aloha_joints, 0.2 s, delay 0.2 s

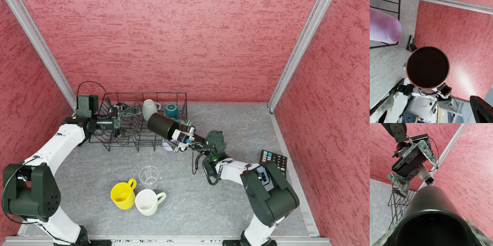R joints 27 97 46 63 -37 -29, 363 -5 261, 42 89 16, 69 -43 58, 79. L joints -4 97 79 -22 76 -61, 382 113 276, 12 -98 -17, 21 -15 97, 98. Camera -107 -58 879, 63 -1 -78, 0 -100 1
[-0.074, 1.693, 1.373, -0.387, 1.324, -1.058, 0.99, 0.473, 1.693, 0.804, 1.103, -0.648, -0.507, 0.80]

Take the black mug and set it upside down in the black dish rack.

[-0.080, 1.693, 1.365, -0.341, 1.329, -1.098, 0.99, 0.471, 1.682, 0.801, 1.148, -0.644, -0.505, 0.38]
